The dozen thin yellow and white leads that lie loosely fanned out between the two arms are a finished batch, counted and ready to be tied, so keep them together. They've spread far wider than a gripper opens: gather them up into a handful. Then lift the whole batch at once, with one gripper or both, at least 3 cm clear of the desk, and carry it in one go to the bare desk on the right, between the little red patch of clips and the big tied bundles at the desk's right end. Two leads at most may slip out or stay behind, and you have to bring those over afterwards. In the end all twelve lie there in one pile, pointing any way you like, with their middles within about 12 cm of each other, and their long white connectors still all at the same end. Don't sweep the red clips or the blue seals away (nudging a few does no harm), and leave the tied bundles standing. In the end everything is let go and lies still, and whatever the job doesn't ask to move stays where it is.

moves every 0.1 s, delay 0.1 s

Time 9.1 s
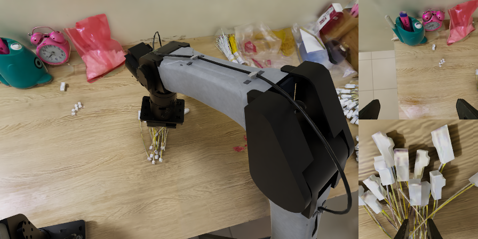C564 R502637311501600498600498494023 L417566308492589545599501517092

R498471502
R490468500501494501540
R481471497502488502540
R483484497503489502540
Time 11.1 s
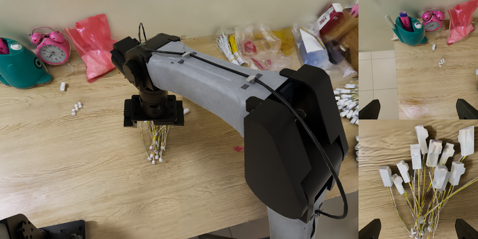C564 R497632310501600499600499505092 L417566308492589545599501517092

hold
R507494505500508500492
R513487509500515500492
R521485514500522500488
R523482518501526501491
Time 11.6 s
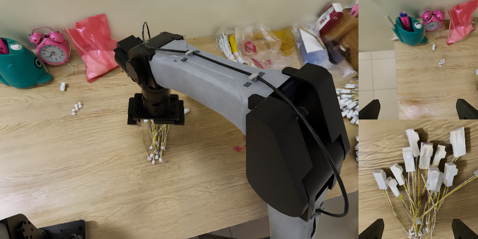C564 R500632311502600498600498499082 L417566308492589545599501517092

R523481521503527502487
R522481521503528502491
R522482521504528502488
R522483521504528502491
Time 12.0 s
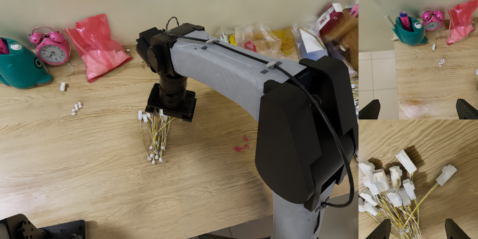C564 R509632316503600496596496473065 L417566308492589545599501517092

R514483516504520502500
R512486515504518502491
R510489514504517502492
R511491514504517502500
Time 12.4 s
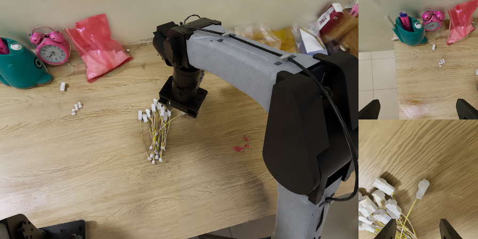C564 R515632319503600495589495454053 L417566308492589545599501517092

R509491511504514502500
R505494509503512502491
R503497505502511501491
R504500504502511501500
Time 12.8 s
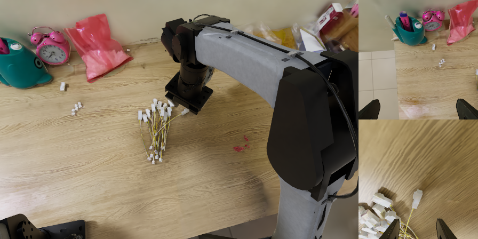C564 R518632322502600497583497444044 L417566308492589545599501517092

R504502503502511501500
R505503503501511500500
R505502503501511500500
R504501503501509500500
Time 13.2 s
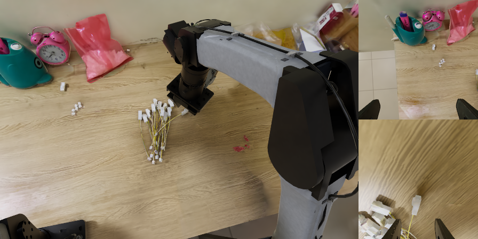C564 R519634323501600498578498437042 L417566308492589545599501517092

R504501502500507500500
R503499502500505500500
R502499502500504500500
R502499501501503500500
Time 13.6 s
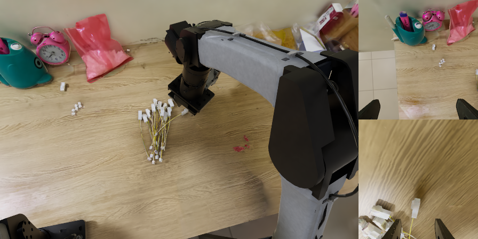C564 R519634323501600498575498434042 L417566308492589545599501517092

R501499501501503500500
R502499501
R501498501
R501498501
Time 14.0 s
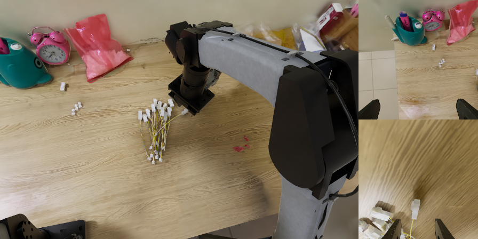C564 R519635323501600498574498432042 L417566308492589545599501517092

R500498501
hold
R500498501
R500498501
hold
R499506501500502500500
R497513502500504500500
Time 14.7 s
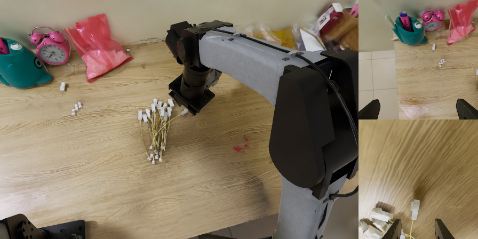C564 R519635324501600498573498432042 L417566308492589545599501517092

R498517501500503500500
R500520497498502499500
R501517494497501498500
R500513495497500499500
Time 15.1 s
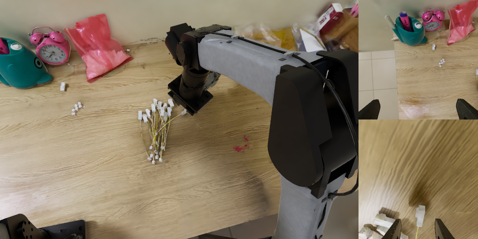C564 R519637325500600501571500430042 L417566308492589545599501517092

R500509497498500499465
R500508497498500499465
R500508497498500499485
R500508497
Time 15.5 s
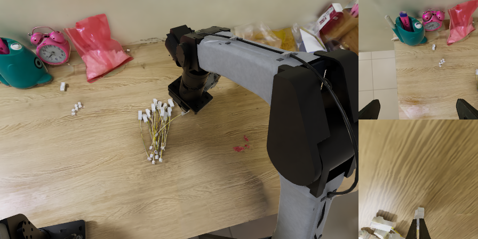C564 R519638325500600500571500429005 L417566308492589545599501517092

R500508497
R500507497
R500506497
R501496498
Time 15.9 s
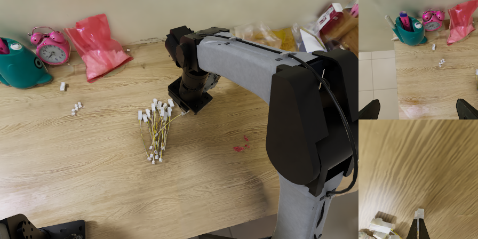C564 R519638325500600500571500429004 L417566308492589545599501517092

R501486498
R495478498499491500500
R489471500501483500500
R478470504503476502500
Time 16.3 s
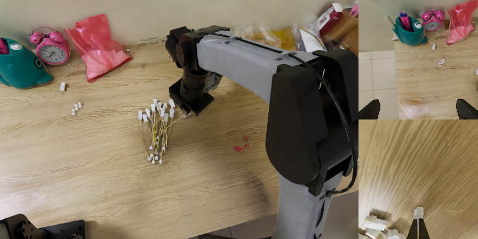C564 R520637322502600495572495431004 L417566308492589545599501517092

R469471504505471503500
R465476502504470503500
R466480500503469503500
R466485500503469503500
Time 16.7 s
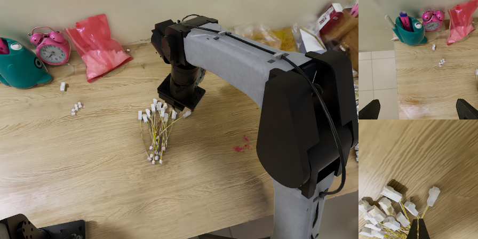C564 R512633321503600496587496451004 L417566308492589545599501517092

R466487500504469503500
R466492499503469503500
R468495499503469503500
R474501500503469503500
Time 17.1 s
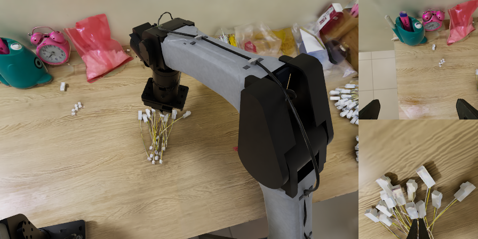C564 R503634320503600496597496478004 L417566308492589545599501517092

R478506501503469503500
R484503504503477503500
R488503502502485502500
R491502501501491502516
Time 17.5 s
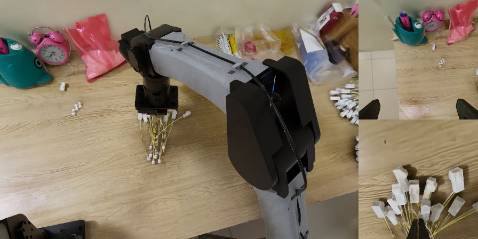C564 R499636319503600498600497502004 L417566308492589545599501517092

R492502501501494502516
R494501500500496501508
R496501500500497501500
R496501500
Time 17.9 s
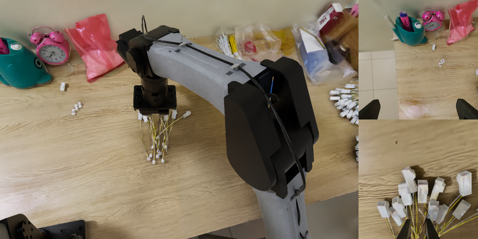C564 R498636319502600499600498506019 L417566308492589545599501517092

R496501500
R497489500
R497477500
R498475489500501501540
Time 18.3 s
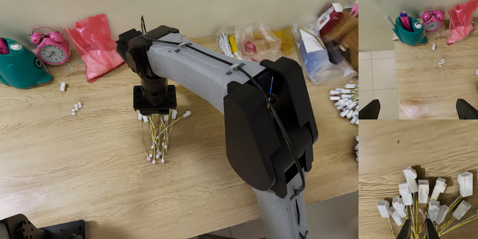C564 R498636319502600498600498508019 L417566308492589545599501517092

R497473481502503503540
R498472475503504503540
R499468476503506504533
R497464484506506506521
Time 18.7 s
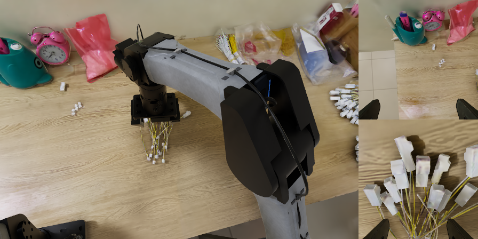C564 R499637312506600494599494509079 L417566308492589545599501517092

R497467491506506506505
R497475495505505505500
R497481499504504505500
R498484500504503505500
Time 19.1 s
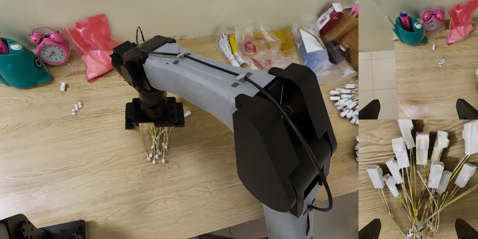C564 R499635309505600495600495506092 L417566308492589545599501517092

R498485500504503504500
R498485500504503504500
R497486500504503504500
R498485500503502504500
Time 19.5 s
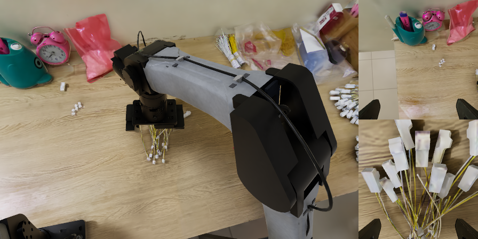C564 R499637309505600496600496505092 L417566308492589545599501517092

R498483500503502504500
R498482500503502504500
R498482500503502504500
R498481500503502504500
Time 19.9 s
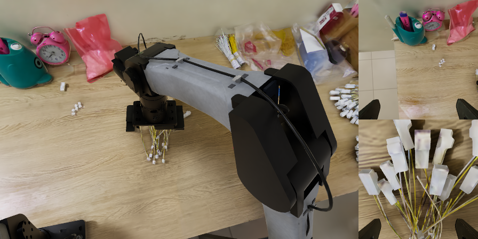C564 R499638308505600496600496505092 L417566308492589545599501517092

R497480501503502504500
R497481501503502504500
R497483502503502503500
R499489501
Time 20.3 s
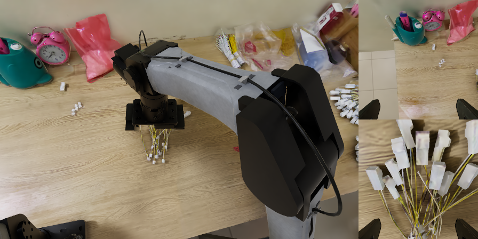C564 R498635309502600498600498504092 L417566308492589545599501517092

R500497500
hold
hold
R506493504500508500491
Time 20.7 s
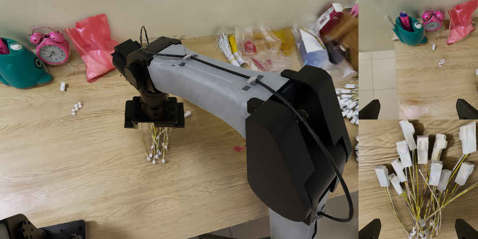C564 R498633309501600499600499503092 L417566308492589545599501517092

R512486508500516500491
R519483514501522501487
R523482521503526502491
R526485525503527502487
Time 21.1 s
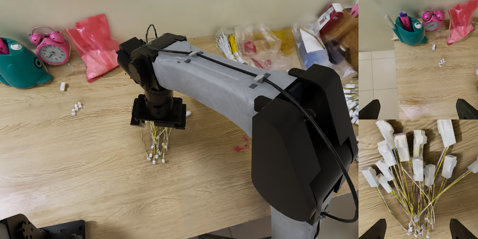C564 R502631309502600497599498489077 L417566308492589545599501517092

R527489523502528501490
R527495522501527500486
R527497521501527500491
R526502521502527500487
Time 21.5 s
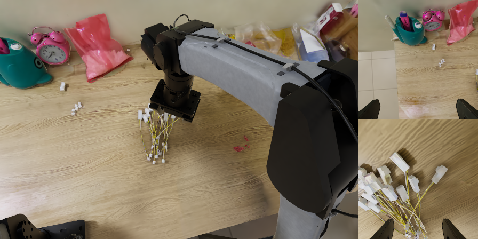C564 R511629315501600498593498462058 L417566308492589545599501517092

R526507520502527500490
R521516515501528500486
R518526511500528500491
R512529504499520499500
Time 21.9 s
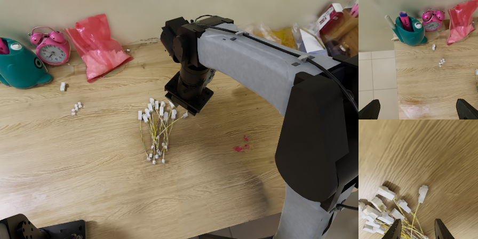C564 R517630321500600500579500439040 L417566308492589545599501517092

R509529500497512498500
R507527498497506498500
R506527499497503498500
R507525497496502497500
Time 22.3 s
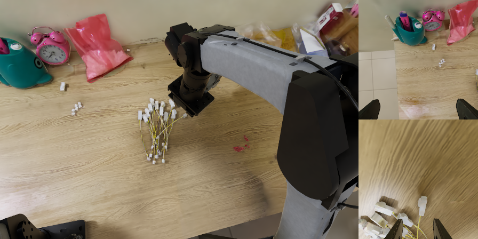C564 R518634322499600502571502429038 L417566308492589545599501517092

R507522497496502497500
R507519498496501497462
R506518498496501498462
R506518499496501498487
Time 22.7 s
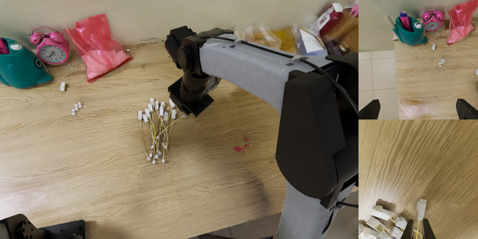C564 R518636322499600502570502429007 L417566308492589545599501517092

R506518499496501498500
R506514499497501498500
R504508499
R504502499
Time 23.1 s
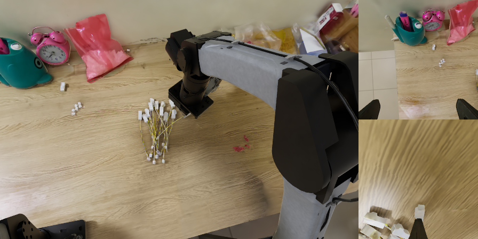C564 R519638322499600500570500428000 L417566308492589545599501517092

R504495499
R501482499499494498500
R497469500500488498500
R494471506502489500500
